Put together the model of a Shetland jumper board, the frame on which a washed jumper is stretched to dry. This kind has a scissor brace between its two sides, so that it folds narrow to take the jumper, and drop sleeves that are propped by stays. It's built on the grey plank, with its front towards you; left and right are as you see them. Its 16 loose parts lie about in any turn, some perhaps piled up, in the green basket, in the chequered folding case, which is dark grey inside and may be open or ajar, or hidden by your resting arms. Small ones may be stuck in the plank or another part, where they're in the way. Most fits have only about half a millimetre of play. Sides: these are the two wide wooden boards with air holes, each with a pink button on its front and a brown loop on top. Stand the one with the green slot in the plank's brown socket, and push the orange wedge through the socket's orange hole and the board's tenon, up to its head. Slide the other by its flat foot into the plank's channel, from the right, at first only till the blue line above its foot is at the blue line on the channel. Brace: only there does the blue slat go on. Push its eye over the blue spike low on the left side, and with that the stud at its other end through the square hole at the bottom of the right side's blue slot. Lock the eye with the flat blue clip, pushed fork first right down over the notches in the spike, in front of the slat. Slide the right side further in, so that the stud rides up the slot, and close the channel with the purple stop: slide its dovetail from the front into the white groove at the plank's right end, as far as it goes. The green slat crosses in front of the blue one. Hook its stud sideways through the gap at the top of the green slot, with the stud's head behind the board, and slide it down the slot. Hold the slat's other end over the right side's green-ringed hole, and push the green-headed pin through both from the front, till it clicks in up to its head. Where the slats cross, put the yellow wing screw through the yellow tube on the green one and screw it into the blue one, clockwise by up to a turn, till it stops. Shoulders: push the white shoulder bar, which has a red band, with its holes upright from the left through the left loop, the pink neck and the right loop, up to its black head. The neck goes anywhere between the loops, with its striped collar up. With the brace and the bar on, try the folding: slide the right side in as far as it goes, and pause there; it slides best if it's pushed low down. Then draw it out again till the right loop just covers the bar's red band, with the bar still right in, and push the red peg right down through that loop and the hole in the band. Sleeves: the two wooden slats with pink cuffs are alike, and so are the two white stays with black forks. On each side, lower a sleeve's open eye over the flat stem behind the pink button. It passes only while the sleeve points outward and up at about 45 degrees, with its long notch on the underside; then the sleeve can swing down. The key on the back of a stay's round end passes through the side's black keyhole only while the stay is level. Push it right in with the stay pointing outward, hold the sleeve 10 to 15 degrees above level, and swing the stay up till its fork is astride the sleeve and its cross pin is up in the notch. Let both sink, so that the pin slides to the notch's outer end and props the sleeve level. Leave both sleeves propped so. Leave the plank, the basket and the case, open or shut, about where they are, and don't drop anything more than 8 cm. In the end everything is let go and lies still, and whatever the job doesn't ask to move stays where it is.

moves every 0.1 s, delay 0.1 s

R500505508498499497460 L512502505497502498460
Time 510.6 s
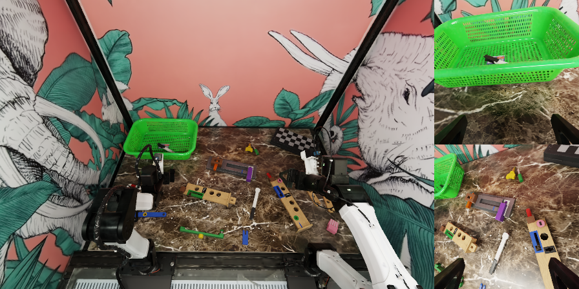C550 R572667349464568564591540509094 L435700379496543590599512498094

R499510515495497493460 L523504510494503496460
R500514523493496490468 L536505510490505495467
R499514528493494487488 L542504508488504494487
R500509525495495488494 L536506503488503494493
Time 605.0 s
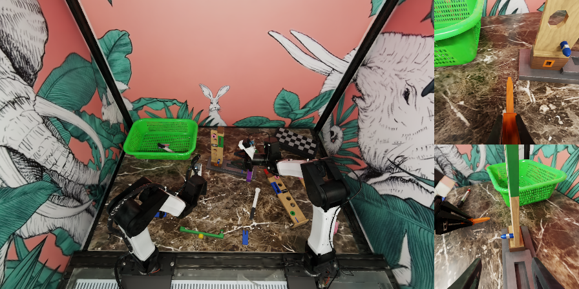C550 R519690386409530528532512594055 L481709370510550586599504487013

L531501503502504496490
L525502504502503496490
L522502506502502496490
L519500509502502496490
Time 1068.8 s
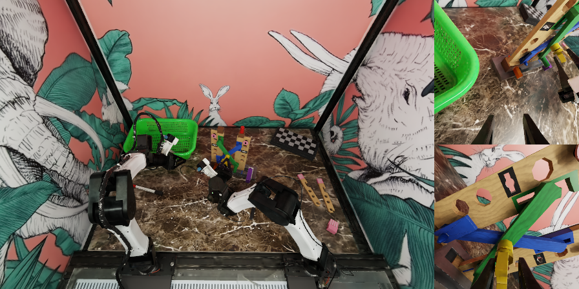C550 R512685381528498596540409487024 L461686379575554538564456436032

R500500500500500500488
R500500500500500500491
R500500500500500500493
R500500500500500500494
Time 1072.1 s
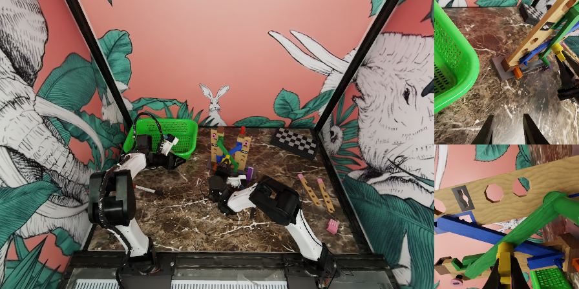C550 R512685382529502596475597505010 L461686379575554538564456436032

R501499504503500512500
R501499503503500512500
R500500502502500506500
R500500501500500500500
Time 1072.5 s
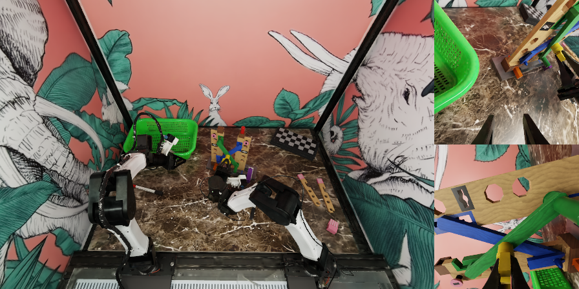C550 R512685382529502596475597505010 L461686379575554538564456436032

R500500501500500500521
R500500501500500500521
R500500501500500500514
hold
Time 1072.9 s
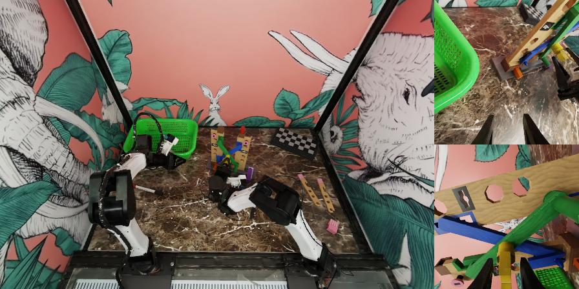C550 R512685382529502596474596506030 L461686379575554538564456436032

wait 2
R496501490
R492501480
R490501471499499499513
R491500467499500499513
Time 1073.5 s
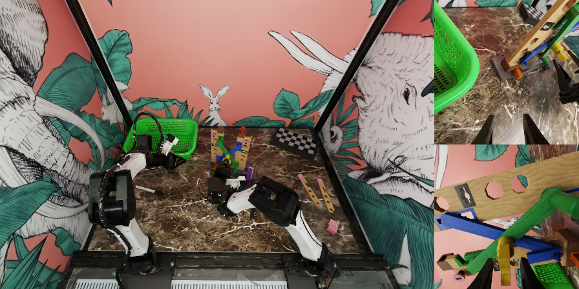C550 R509685377527502596475597505036 L461686379575554538564456436032

R498492475499500497507
R504481485499500495500
R510470493498499491500
R512460498497499489500
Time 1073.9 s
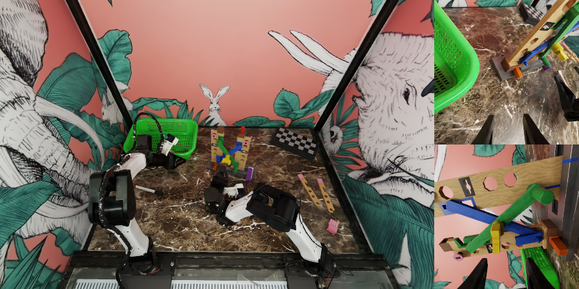C550 R507687371525503597480598502042 L461686379575554538564456436032

R513454499496496484500
R513455500495494480500
R515460500493492475500
R514463501493492472500
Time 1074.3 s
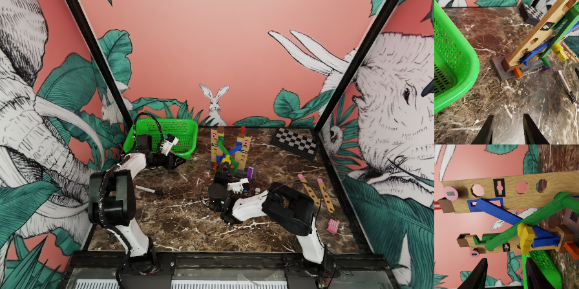C550 R511674369522503598494600498042 L461686379575554538564456436032

R515467502493492470500
R515470502493492469500
R515474502492492469500
R514476502493492469500
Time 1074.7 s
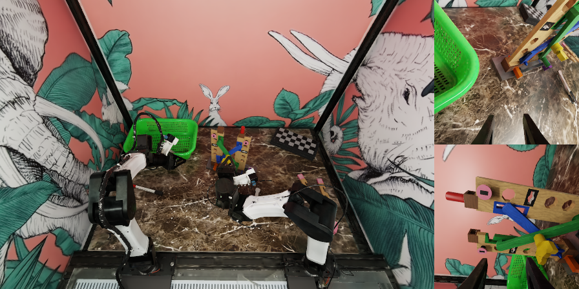C550 R514666369516505599517598493042 L461686379575554538564456436032

R514478503493492469500
R514481503493492469500
R513483504494491469500
R513483504494491469500
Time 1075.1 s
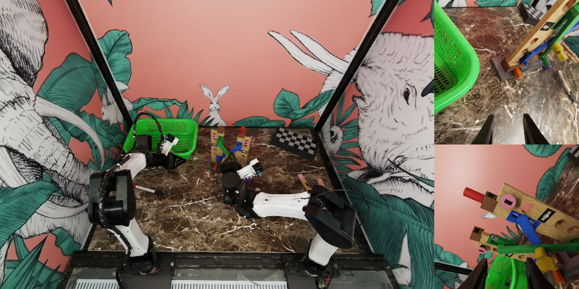C550 R518660370511507599543590489042 L461686379575554538564456436032

R512483505494491469500
R512483505495491470500
R511482506495490470500
R511479507496490471500
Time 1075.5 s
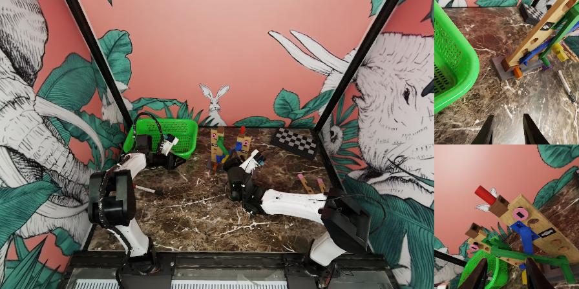C550 R521658371505511599567573488042 L461686379575554538564456436032

R510477508496489472500
R509473509497488473500
R508469509498487475500
R508468509499486475500
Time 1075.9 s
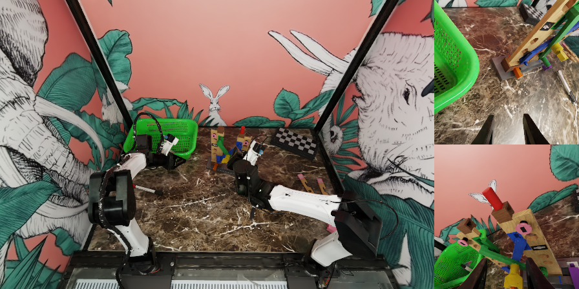C550 R524655374499517598588548493042 L461686379575554538564456436032

R508468508499485475500
R508468508499484476500
R508468507500484477500
R508468506501484479500
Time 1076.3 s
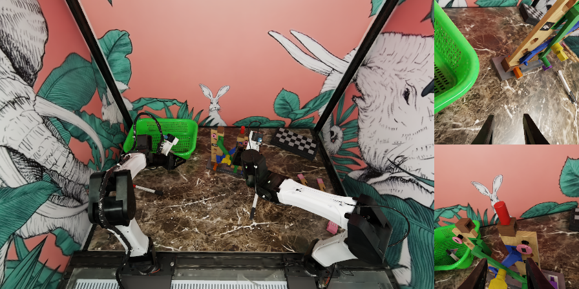C550 R527651378492522597596528502042 L461686379575554538564456436032

R506469505502484482500
R505470504502485485500
R504472504503488489500
R503474504503491492500
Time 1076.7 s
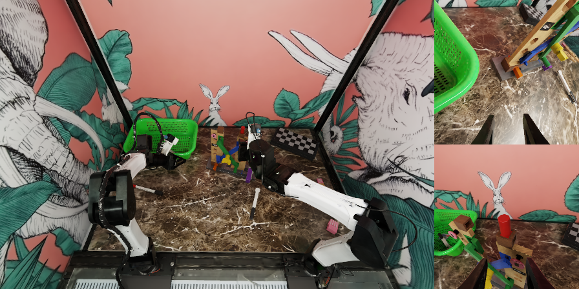C550 R528647380484527595599509514042 L461686379575554538564456436032

R502475504504493495500
R502476502504495498500
R503478501504497501500
R503480500504498502500
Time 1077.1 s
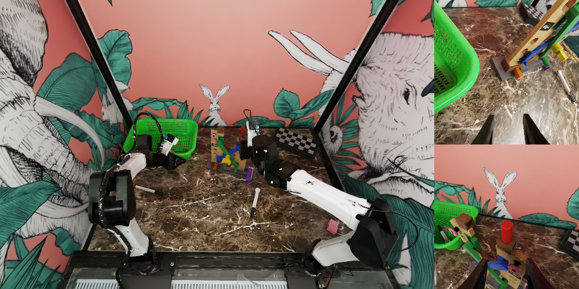C550 R528646382479529593598502521042 L461686379575554538564456436032

R503479501504499503500
R504478501504500503500
R504479501504500503500
R504480500504500503500
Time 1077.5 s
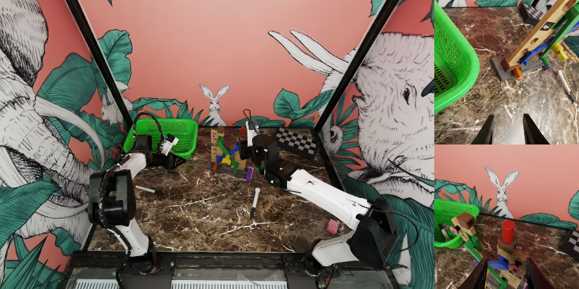C550 R528645382478529593598502522042 L461686379575554538564456436032

R503484499504500502500
R502488499503500502500
R501492500
R500496501
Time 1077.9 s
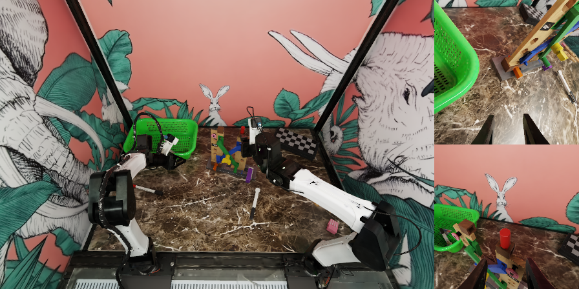C550 R529642382478526594598503522042 L461686379575554538564456436032

hold
hold
hold
hold
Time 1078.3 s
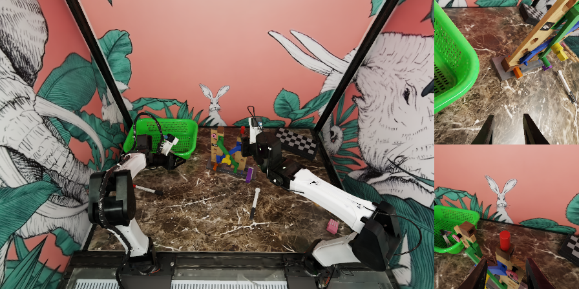C550 R529641382478526594598503522042 L461686379575554538564456436032

hold
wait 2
R498503507
R496505513
R494506518501500499500
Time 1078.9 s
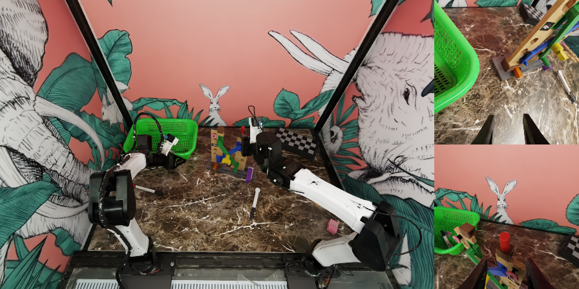C550 R529640382478525594598504522042 L461686379575554538564456436032

R492510519
R492513516
R493512513
R494508512
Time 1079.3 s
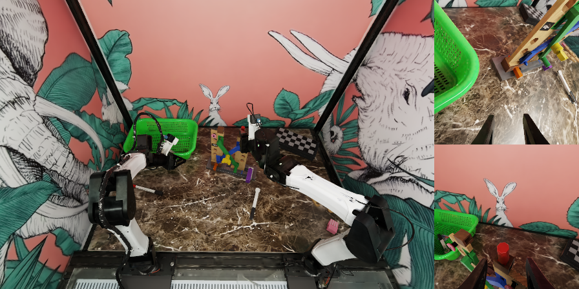C550 R528641387478524595598503521042 L461686379575554538564456436032

R494508510
R494509511
R494511511
R495511510
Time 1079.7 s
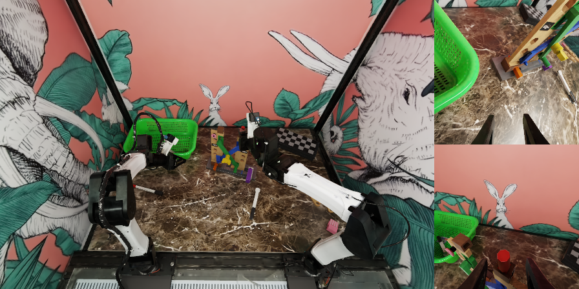C550 R528641390478523595598504522042 L461686379575554538564456436032

R496510507
R496509505
R497509504
R497509504
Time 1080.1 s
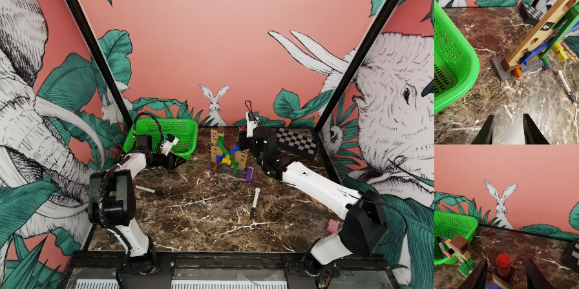C550 R527641390478523595598504522042 L461686379575554538564456436032

R497510504
R497509503
R498506502
R499502501
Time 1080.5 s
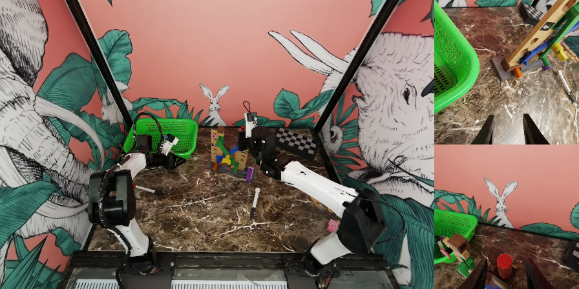C550 R527643391478524595598503522042 L461686379575554538564456436032

hold
hold
R500501500500500500460
R500501500499500500460
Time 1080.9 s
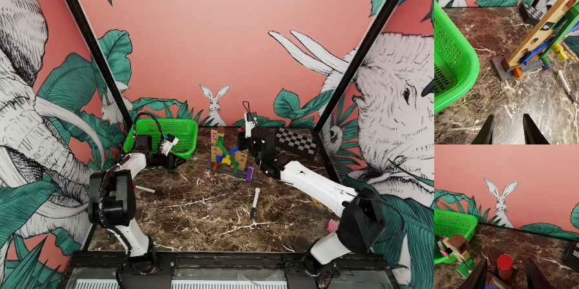C550 R527643391478524595598503522032 L461686379575554538564456436032

R500501500500500500479
R500501500500500500487
R500501499499500500487
R500501499499500500486
R500501499
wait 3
R499499499503500501490
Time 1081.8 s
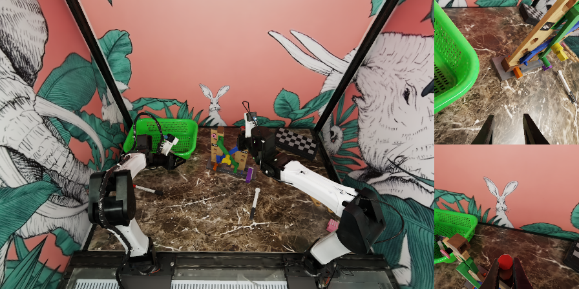C550 R527643392478524594598503522014 L461686379575554538564456436032

R498498499507500502490
R498498499510500502490
R500499499511500502490
R500496499509500502490
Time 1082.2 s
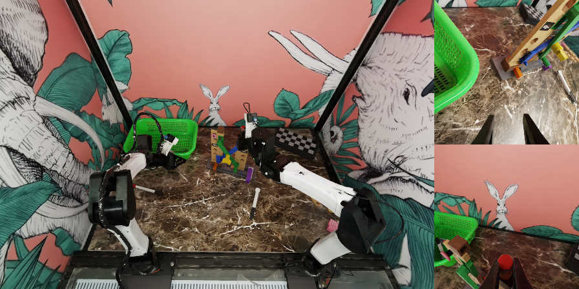C550 R526643392478520595597503522014 L461686379575554538564456436032

R500494498507500501490
R500492498505500501490
R500490499504501502490
R501488499504501502490
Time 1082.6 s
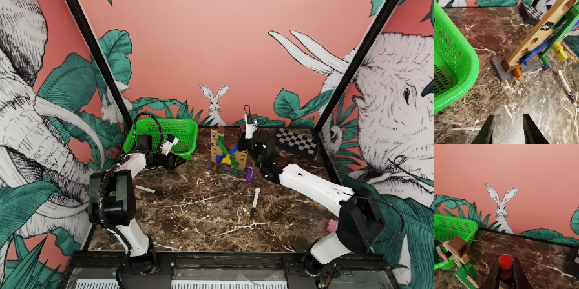C550 R526643392477517596597502523014 L461686379575554538564456436032

R501486499504501502490
R501484499504501502490
R501481499504501502490
R501479499504501502490
R501477499505501502490
R501478498505501502490
R500477498505500503490
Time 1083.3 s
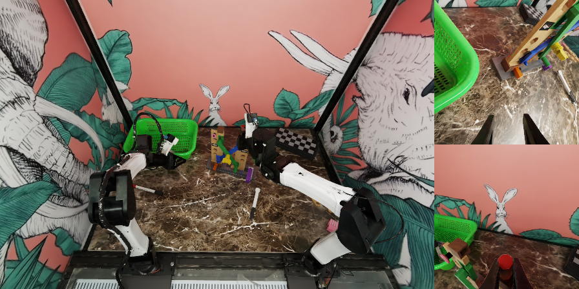C550 R527642392478517596597502522014 L461686379575554538564456436032

R501477498505500503490
R501478498505500503490
R501479498505500503490
R500479498505500503490
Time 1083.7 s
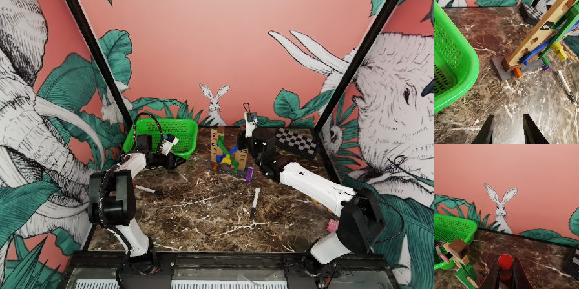C550 R527641392478518596598501522014 L461686379575554538564456436032

R500479498505500503490
R501480498505500503490
R501480498505500504490
R501481498505500504490
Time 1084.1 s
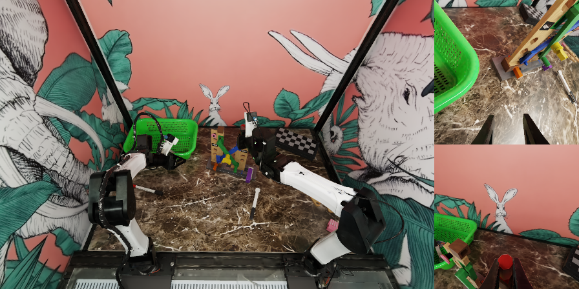C550 R527641392478518596598501522014 L461686379575554538564456436032

R500482498505500504490
R500485498504500503490
R500497498
R500511499498500498490
